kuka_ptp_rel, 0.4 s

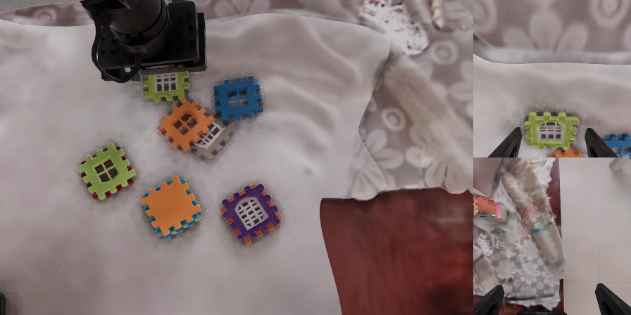R joints -12 76 98 -85 -7 -11, 270 -438 310, 45 2 -89, 1 -100 -2, 95. L joints -48 117 80 -50 -1 -45, 264 113 26, 7 -3 -100, -6 -100 3, 66. Camera -118 13 711, 36 4 -93, -11 -99 -9

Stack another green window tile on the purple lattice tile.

R: GRIP(94.6)
L: PTP_REL {A1 0.00, A2 0.06, A3 0.06, A4 -0.06, A5 0.00, A6 0.01}
L: GRIP(66.8)
